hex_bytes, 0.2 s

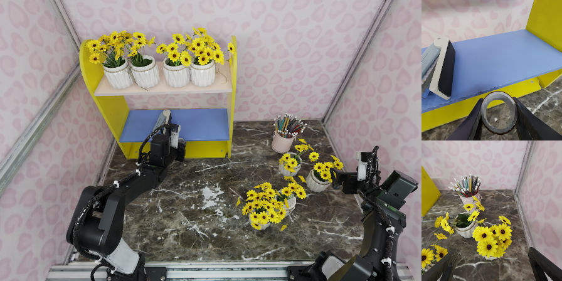R 469 663 410, -4 42 91, 100 2 4, 94. L -138 704 577, 26 42 87, 96 0 -28, 38. Camera 881, -1 77 64, 100 1 0

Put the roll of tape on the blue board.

80080080080080080000098D7F98637F87F77FCE48
